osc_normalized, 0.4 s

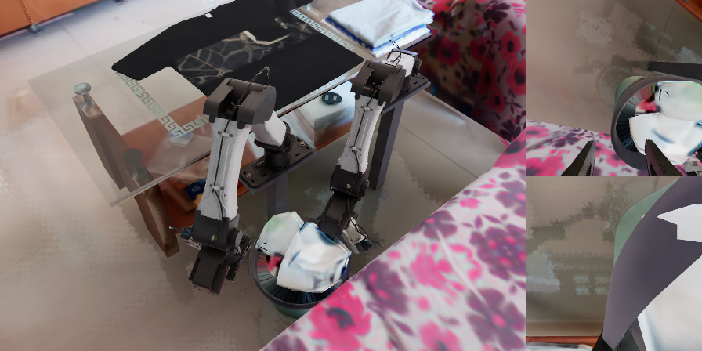R -157 164 238, 14 6 -99, -7 100 5, 3. L -137 476 391, 24 -19 -95, 40 -88 27, 47. Camera -642 733 1339, 53 -38 -76, -61 -79 -3

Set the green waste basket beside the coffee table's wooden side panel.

[0.037, 0.197, -0.004, -0.003, 0.001, -0.081, 1.00, -0.172, 0.078, -0.166, -0.015, 0.024, 0.026, 0.00]
